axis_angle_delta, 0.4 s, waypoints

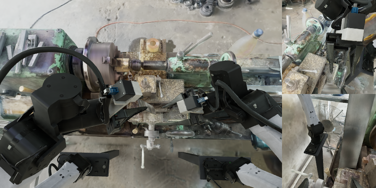R 184 -22 1220, -26 92 -31, 96 27 2, 49. L 196 63 1318, 28 -87 -41, -94 -33 5, 24. Camera 102 52 1722, 28 2 -96, 2 -100 -2

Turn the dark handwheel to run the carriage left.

right position: -3.0 0.2 -2.4; rotation: -0.30 -0.79 0.54 23.7; gripper: 5.0
left position: 4.3 2.2 1.0; rotation: 0.16 0.07 0.98 24.3; gripper: 0.0
